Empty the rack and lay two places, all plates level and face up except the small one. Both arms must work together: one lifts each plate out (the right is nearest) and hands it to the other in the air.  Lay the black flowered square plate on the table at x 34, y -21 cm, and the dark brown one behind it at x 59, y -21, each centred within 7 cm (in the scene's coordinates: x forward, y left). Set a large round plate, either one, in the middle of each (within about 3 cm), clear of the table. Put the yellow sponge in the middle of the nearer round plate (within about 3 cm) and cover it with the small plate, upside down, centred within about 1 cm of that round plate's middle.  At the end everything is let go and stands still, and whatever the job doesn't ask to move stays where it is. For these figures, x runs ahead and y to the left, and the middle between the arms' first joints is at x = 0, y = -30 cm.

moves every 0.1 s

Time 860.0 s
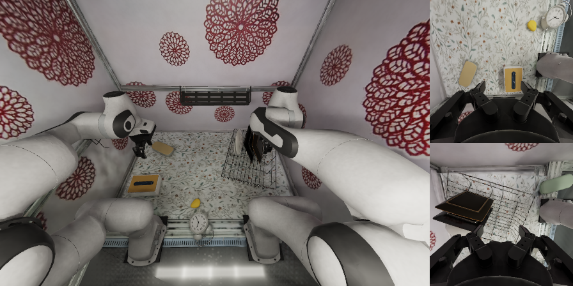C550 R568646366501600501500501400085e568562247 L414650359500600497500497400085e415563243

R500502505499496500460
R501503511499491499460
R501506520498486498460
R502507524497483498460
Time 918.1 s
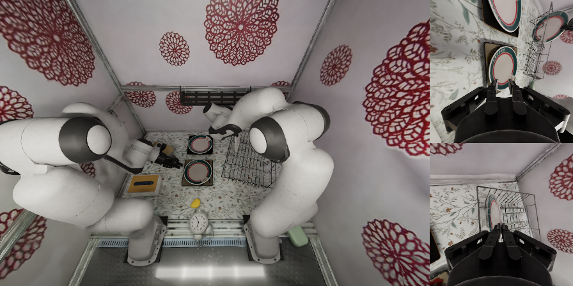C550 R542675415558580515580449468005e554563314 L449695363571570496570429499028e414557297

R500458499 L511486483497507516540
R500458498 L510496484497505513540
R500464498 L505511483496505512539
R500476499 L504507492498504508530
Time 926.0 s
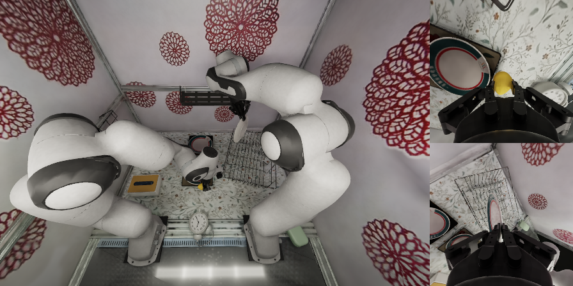C550 R543627400537589474573454449005e559559306 L486704334484599494538500408036e431557289

L490501524500511500490
L492500526500517500490
L493499523500511500490
L491500525500511500490
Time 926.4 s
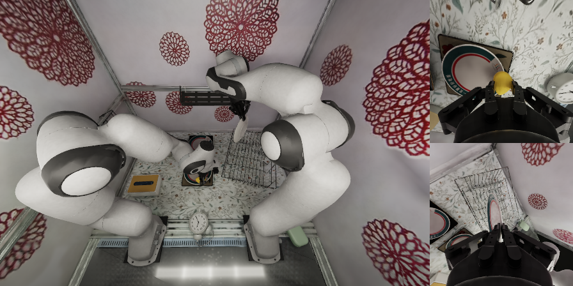C550 R543627400537589474573454449005e559559306 L482704343483599497520500402036e430558294

L492500526500516501490
L493499523501511500490
L491501525500511500490
L491501526500516500490
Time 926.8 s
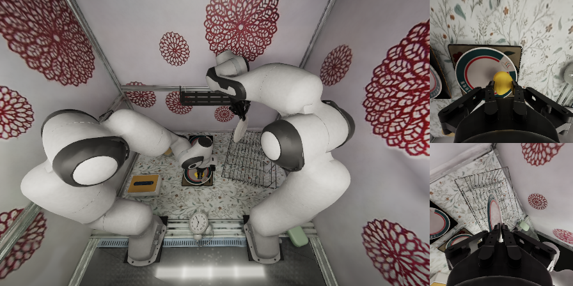C550 R543627400537589474573454449005e559559306 L479704353483599501500501400036e430559298

L492499523500511501490
L492503524500511500490
L493507524500515500490
L494519520500509500490
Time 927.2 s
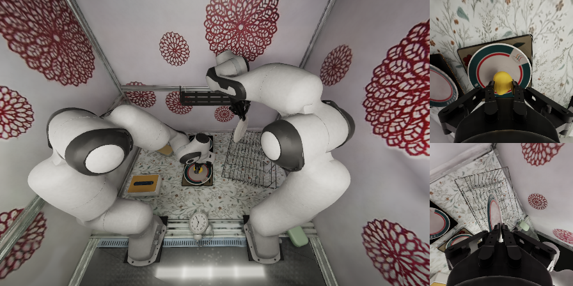C550 R543627400537589474573454449005e559559306 L475706363483599504482501402036e429560304

L495531510
L502529499
L503517501
L500503505502501501528
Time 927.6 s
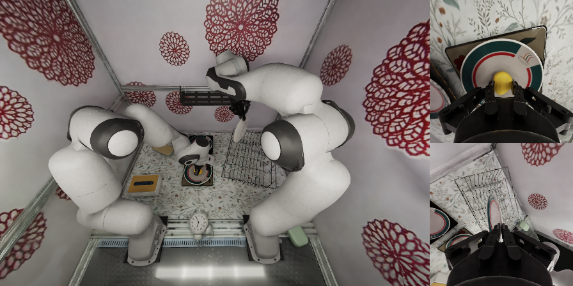C550 R543627400537589474573454449005e559559306 L475716364483599503480500402037e429565315

L500501502501501500528
L501501499500500500527
L500500500500500500518
L500500500500500500509
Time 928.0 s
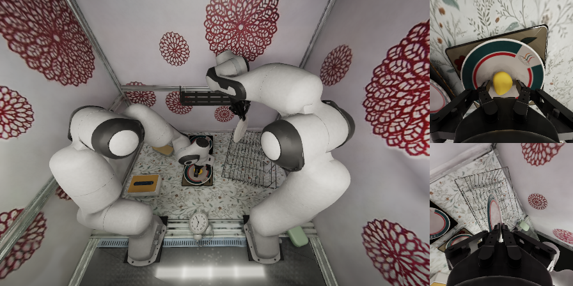C550 R543627400537589474573454449005e559559306 L475716364483599504480500402064e430565315

hold
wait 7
L500490500
L500482500500500498500
L499469500499500496500
